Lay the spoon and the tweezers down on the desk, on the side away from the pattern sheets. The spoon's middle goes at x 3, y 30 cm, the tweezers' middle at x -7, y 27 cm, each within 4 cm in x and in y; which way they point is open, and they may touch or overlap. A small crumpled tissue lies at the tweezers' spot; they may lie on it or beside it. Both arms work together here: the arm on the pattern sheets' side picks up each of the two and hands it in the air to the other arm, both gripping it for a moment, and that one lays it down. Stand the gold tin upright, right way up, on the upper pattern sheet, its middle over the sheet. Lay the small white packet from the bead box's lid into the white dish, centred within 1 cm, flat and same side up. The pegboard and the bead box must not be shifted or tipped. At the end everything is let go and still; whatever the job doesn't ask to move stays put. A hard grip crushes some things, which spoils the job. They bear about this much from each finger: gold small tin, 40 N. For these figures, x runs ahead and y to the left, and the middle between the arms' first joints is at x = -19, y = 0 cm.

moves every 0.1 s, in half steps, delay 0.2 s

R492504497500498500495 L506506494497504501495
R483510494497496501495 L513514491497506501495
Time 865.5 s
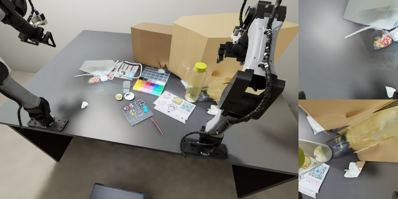C548 R589595388508590544598500482093 L370595427509589544598500482093

R467518488494490501492 L526528481492512502492
R456520483494488501492 L536536473492518502492
R444526476494484501492 L544540464491526503492
R436532470493484500492 L549542460492530505492
R433534471491484499492 L553544458491536506492
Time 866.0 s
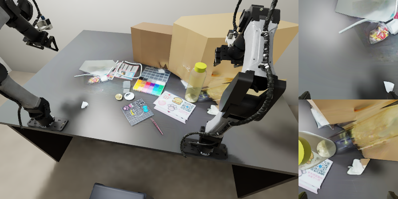C548 R585598387505591541599500487083 L374599425511591539597499477083

R435534472491484499492 L555546459490540508492
R438536474490486501492 L552546460490544508492
R439538473490486501492 L553544458490546508492
R438538474491486499492 L552542457490550508492
R438538474489488498492 L552538457492552509492
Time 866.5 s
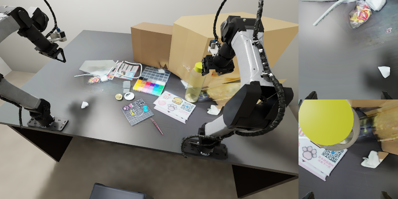C548 R569607381498594533600501504068 L386611416516595526588498452067

R438538474489488498492 L549536458492552509492
R440538475489490498492 L546534458493552510492
R440540475489490498492 L542532461493552510492
R440540475489490498492 L541532462493554510492
R440540475488490497492 L539532466493554510492
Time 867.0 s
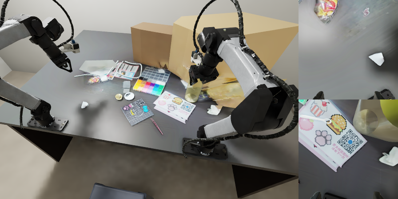C548 R556614376495597524598501518055 L396618409517597515569499428054

R441542476488492497492 L537532464492554512492
R442546479486492496492 L536530466494554513492
R440550478485492493492 L534528465494556513492
R439550480484492492492 L531526467497556512493
R439550480484492492494 L529526466497556512500
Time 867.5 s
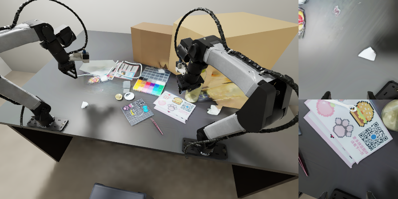C548 R541624369494599514595501532039 L406624401515599505537499407038

R442550479484494492500 L526524467497554512500
R442550479482492491500 L526522467497556512500
R443552478479492491500 L525522469497556512500
R441554476478494490500 L524520470499556513500
R440554475479494491500 L524518470499556513500
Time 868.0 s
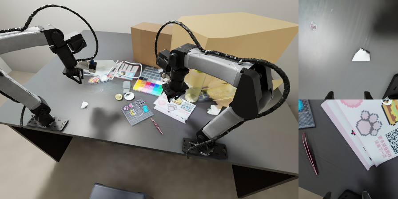C548 R528634366500600503591499541032 L414628396510599500502500400033

R437552476478492493500 L523514472500556512500
R439550477478492493500 L522510474501556510500
R441546481480494494500 L522504476502554508500
R455530485486498496500 L515500484501540506500
R464526486488498497500 L513498487501536506500
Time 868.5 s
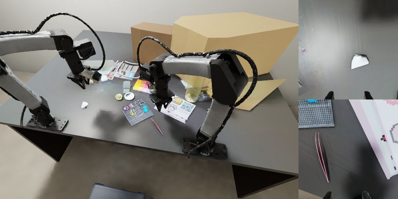C548 R517646362508599490587498549032 L420632390504600498467499406033

R471522486489498498500 L511496490501532506500
R474524485489498498500 L512496489501530506500
R478522486491498496500 L511496490501526506500
R483514489492500497500 L505494492501518503500
R487510491492500497500 L504494493501516503500
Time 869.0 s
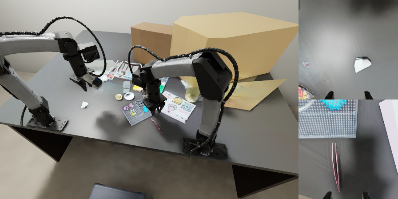C548 R510653360511598485585499552032 L423633388501600499448499415033

R491510492492502497500 L504494493501514503500
R492514490492500497500 L504494493500516504500
R493516488492500497500 L504496493500516504500
R493516488492500497500 L504496493500516504500
R496514488493500496500 L503494492498512503500
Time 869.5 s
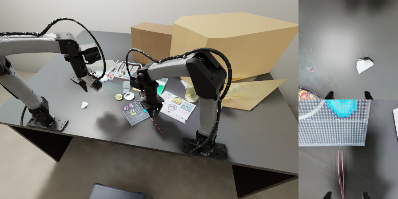C548 R508656360511598483585499552032 L424633387501600500441500419033

R499510487493500496500 L502494494498510503500
R501506487493500496500 L500494496498506503500
R503502488493502496500 L499494494
R506502487493502496500 L499494494
R506502487493502496500 L498494496
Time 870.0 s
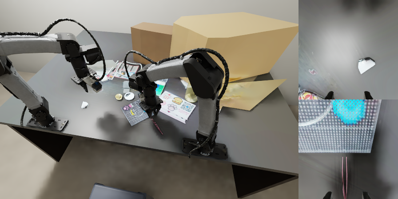C548 R507658360511598483585500553032 L425633386500600500437500423033

R506502487493502496500 L496494495
R506502487493502496500 L493498496
R507502490493500496500 L493498496
R505500492 L495500497
R506498494
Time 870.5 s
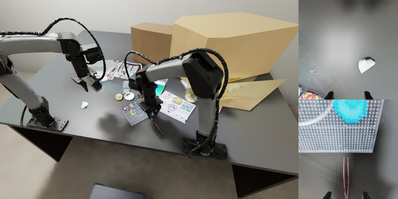C548 R506658359511598482585500552032 L426633386499600500435499424033

R504496498
hold
hold
R498498503
R498498503
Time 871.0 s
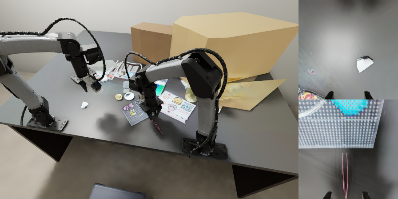C548 R507658358513597479585500552032 L425633386498600499435498424033

R498498503
R498498503
hold
R502502494
R506506483
R511512469
R515518458
R510526466
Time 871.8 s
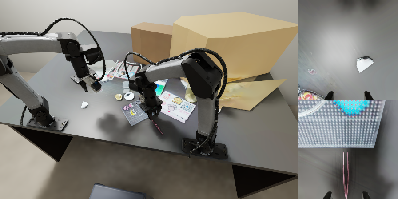C548 R508659357514597479585499553032 L425633386498600499435498424033

R503530481506504506500
R497532491507504507500
R494530498507504507500
R493526503506504506500
R494524506506504506500
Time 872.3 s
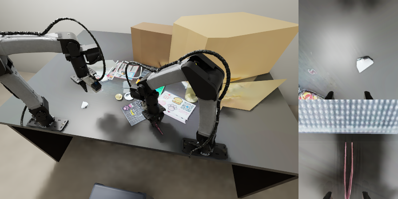C548 R511664351516596478584499554032 L425633386498600499435498424033

R498526503504504505500
R502528504
R505528503
R503530502
R503530502
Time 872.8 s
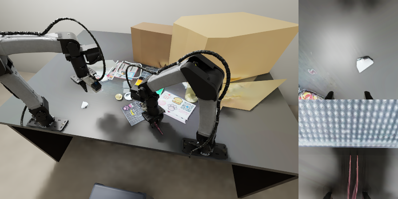C548 R510666352513597480584500554032 L425633386498600499435498424033

R504530500
R506528499
R506528502
R506528502
R506528502
R504528500
R506528499
R506520502
R504512500503502502500
R504494500
R503476502505502503500
R503462502503502502500
R503448502501502498500
R502458504
R504474500
R511486498
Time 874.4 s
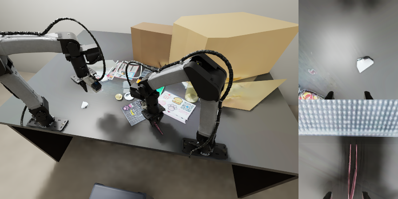C548 R509662352512597480584500554032 L425633386498600499435498424033

R509490497
R506492502
R503492502
R503492502
R503494502
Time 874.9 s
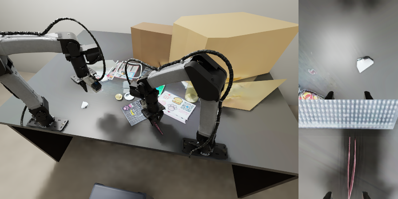C548 R510661352514597479584500554032 L425633386498600499435498424033

R504498500
hold
R503504499
R503504499
R503504499
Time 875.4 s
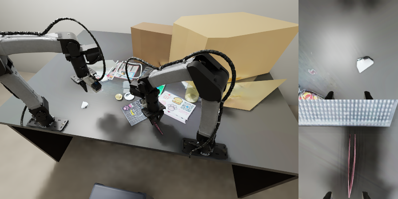C548 R510659352512597480584500554032 L425633386498600499435498424033

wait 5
R496504509
R493508519500496500500
R490522527
R485532531502492501500
R482532529502492501500
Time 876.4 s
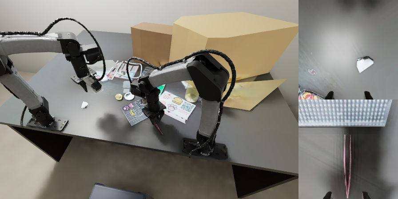C548 R510660352513597479585500552032 L425633386498600499435498424033

R481530521502492504500
R482528517504492505500
R482526512504492505500
R487530509503494502500
R493528503500494500500
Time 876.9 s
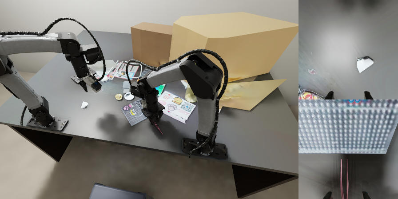C548 R509664355513597479585500553032 L425633386498600499435498424033

R494528501
R494528501
R496530500
R496530500
R494530501
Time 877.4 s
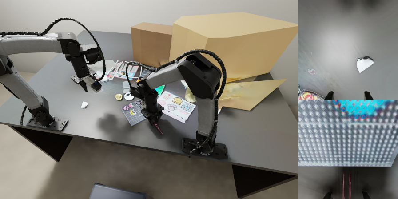C548 R509666355512597480585501553032 L425633386498600499435498424033

R496530500
R496530500
R497530501
R497530501
R497530501
R496530500
R496520500502494501500
R497512501503494502500
R497494501503496502500
R494478501503496502500
R494462501502496501500
R494448501499494497500
R492454505
R494470501
R502484497
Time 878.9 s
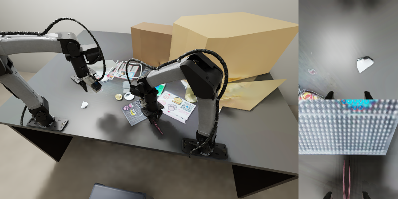C548 R508663356512597480585501553032 L425633386498600499435498424033

R501488498
R497488501
R494490501
R493490503503496502500
R493492503
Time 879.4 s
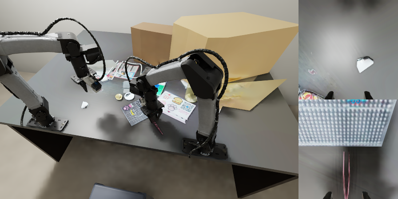C548 R509661355514597479585500553032 L425633386498600499435498424033

R496494502
hold
hold
hold
hold
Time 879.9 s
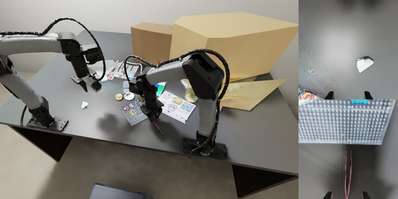C548 R508660356513597480584500555032 L425633386498600499435498424033

R496504509500504500500
R494508517500506500500
R495516516500506500500
R499526509498506499500
R502534504497506498500
R503538502497506498500
R506542499496504495500
R507544497496504495500
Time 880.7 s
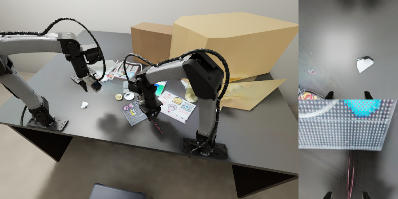C548 R506659357511598482584501554032 L425633386498600499435498424033

R506542499496504495500
R507536497496504495500
R506530499496504495500
R507528497496506495500
R509526497496506495500
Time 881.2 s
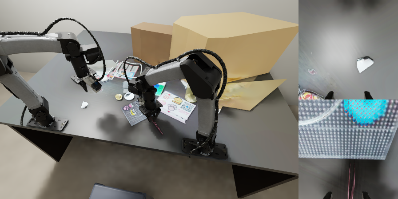C548 R506662357511598482584501554032 L425633386498600499435498424033

R509526497496504495500
R507522497496504495500
R503512499
R502504501
hold
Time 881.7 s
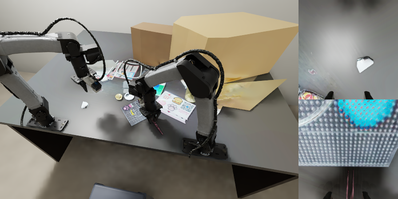C548 R507665357513597480584500554032 L425633386498600499435498424033

hold
hold
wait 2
R500498500500500500495 L504500493502504501500
R500498500500500500495 L509502489503506502500
R500498500500500500492 L517502480506512506500
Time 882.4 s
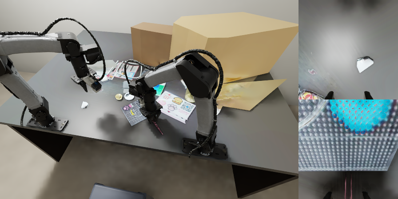C548 R507666357513597480585499553031 L425633386498600499435498424033

R500498500500500500492 L521504478509514508500
R500498500500500500492 L529502473512518510500
R500498500500500500492 L534500470517520511500
R500498500500500500492 L539500468520522513500
R500498500500500500493 L538502467522524514500
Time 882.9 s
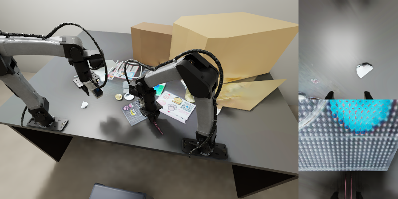C548 R507666357513597480585499553018 L430634379495600502426498432033

R500490500502500504495 L537502469524524515500
R500480500503500507495 L537502469525526514500
R500460500507500512495 L537500472523526512500
R497444501510500514500 L539500473524526511500
R495428504512502518500 L540500476524528511500
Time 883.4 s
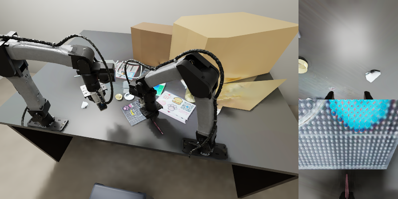C548 R507665357513597480585500553004 L439635370490599512415498447033

R491422506512506518500 L542502475525530509500
R474438521508520510500 L543502478525534509500
R455452540502534504506 L546502480525536509500
R439472551500546500500 L549502484523538508500
R438492548496550495500 L551504488522540507500
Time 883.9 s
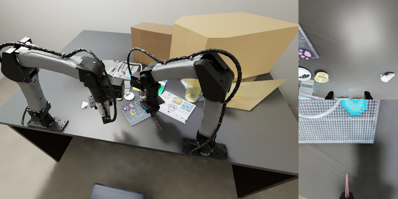C548 R506654358503599487586504550003 L449637361490596525406499466033

R442502539494554494500 L553506496520542506500
R439498535496554495500 L556506503517544504500
R436492533499556497500 L563510510513546501500
R438492529502552497500 L565512511512544500500
R455496518502540497500 L553510510510534499500
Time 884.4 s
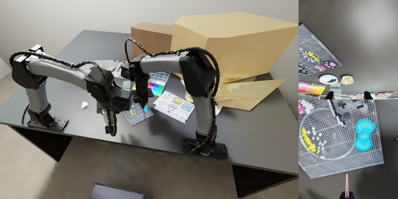C548 R492650370499599489598503520003 L461640355496594535400498492033

R462500511503534495500 L545512512507528500500
R465500506503530495500 L538512515507524500500
R463498509503526495500 L536512514507522500500
R468500513505524496500 L533512512507520500500
R479502510503516495500 L526508515508514498500
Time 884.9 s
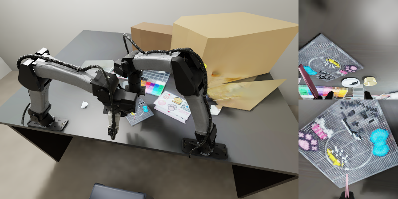C548 R484649374497600490600502497003 L468642355502593536401498510033

R486504507503514495500 L521506516507510497500
R484504506505512496500 L517508518507506497500
R480504509506512494500 L513512520507506500500
R477504509506512494500 L511516524506504502500
R477504509506510494500 L508520524508504503500
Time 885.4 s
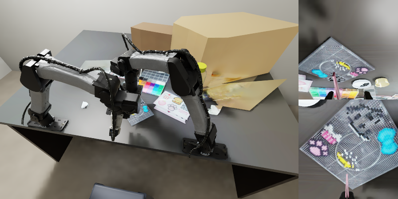C548 R480648376497600492599502484003 L472644355507593536402500520033

R487506506505506496500 L503520521507502504500
R493506503503504495500 L500518519507500504500
R495506504 L498514518507500504500
R493506503 L495512518507500504500
R493506503 L495512518507500504500
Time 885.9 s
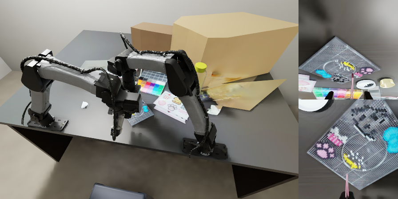C548 R477648376497600493598501479003 L474645355509593536402501522033

R493506503 L495512518507500504500
R494506501 L496510517507498504500
R496504502 L498508511
L500504504
hold
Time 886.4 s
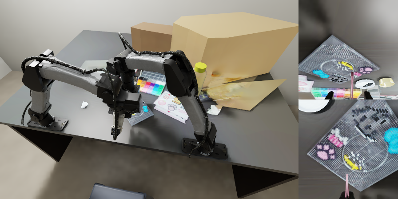C548 R477648377499600494598500478003 L474646357508592537402499522033

hold
hold
hold
hold
hold
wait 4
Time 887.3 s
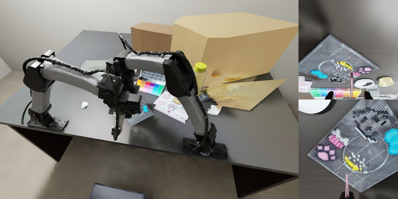C548 R477648377499600495598499479003 L474647358506592539402498521033

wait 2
L500506504
L499514509
L497520512
L497524515
L500520514
L502518511
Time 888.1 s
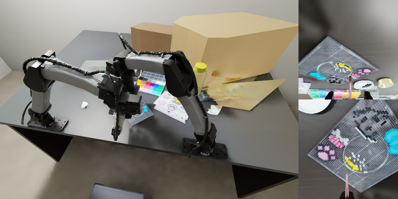C548 R477648377499600495598499479003 L473648358506592539402497521033

L502520511499504497500
L500520512
L501514510
L503504507
L502502504499502497495
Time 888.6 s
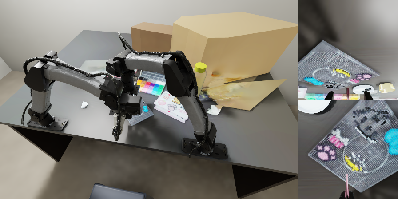C548 R477648377499600495598499479003 L473652360506592539402497521033

L500500504499502497495
L498502503498502499492
L498498503498502499492
L501494503499502497492
L502492501499500497492
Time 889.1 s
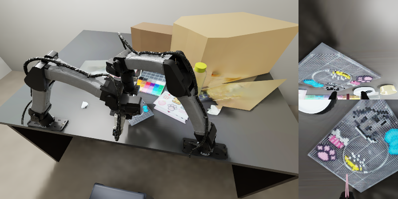C548 R477648377499600495598499479003 L473653361506592539402497521026

L501492498499500497492
L501490498499500497493
L501490498499500497494
L501492498499500497495
L501496498498500499495
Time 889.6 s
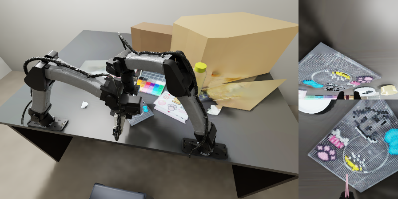C548 R477648377499600495598499479003 L473653361507592539402498522010

L498500499500500500495
hold
hold
hold
L498502499499500502506
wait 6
R500500500500500500528
R500500500500500500528
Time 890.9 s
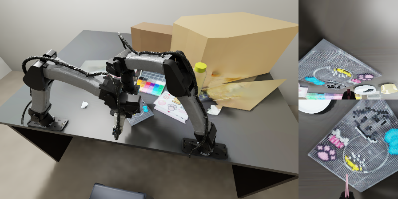C548 R477648377499600495598499479003 L473652361508592539402499522002

R500500500500500500516
hold
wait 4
R501490503
R503482507
R505466515
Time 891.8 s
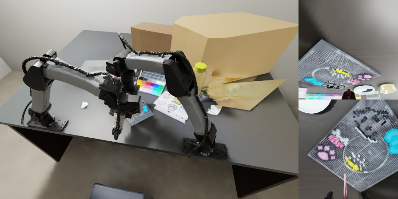C548 R477648377499600495598499479030 L473652361507592539402498522002

R508454522
R524456530501488498500 L500502493
R542464534502480497500 L497502486
R560486522504464493500 L484504480500494500500
R564492515510454495500 L471504474498490499500
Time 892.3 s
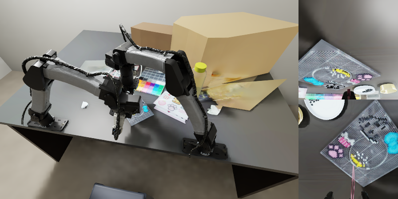C548 R476641381497600496598502480030 L473652361507592539402498522002

R566494509514446497500 L451504476497482501500
R558482514520442506500 L432500480494476501500
R548476521523440512495 L424490492494470498500
R548480526523440512495 L422484499492466497500
R541486529518440512500 L420484506492464497500
